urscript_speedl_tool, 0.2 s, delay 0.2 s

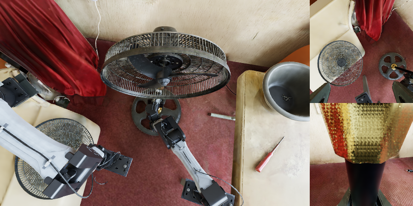R 28 1002 433, 28 10 96, 96 4 -28, 33. L -428 488 193, -33 87 37, 75 0 66, 92. Camera 799, 0 94 34, 100 0 0

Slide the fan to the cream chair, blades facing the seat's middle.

speedl(in_tool([-0.033, 0.007, -0.013, -0.18, -0.01, -0.07]), a=5) # right
rq_move(255) # right
speedl(in_tool([0.000, 0.000, 0.000, 0.00, 0.00, 0.00]), a=5) # left
rq_move(0) # left
